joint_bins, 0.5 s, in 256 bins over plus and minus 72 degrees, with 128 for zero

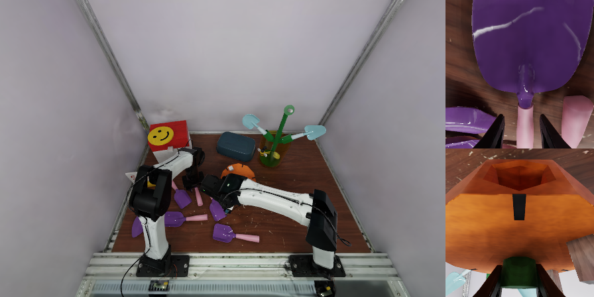R joints 64 115 100 -67 49 -99, 294 2 165, 70 -28 -65, 36 93 0, 32. L joints -15 115 82 -65 2 -34, 321 209 29, -16 -1 -99, 32 -95 -4, 42. Camera -49 63 800, 64 1 -77, 0 -100 -1

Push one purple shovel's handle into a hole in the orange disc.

128 128 128 128 128 128 0 128 129 126 131 128 128 114
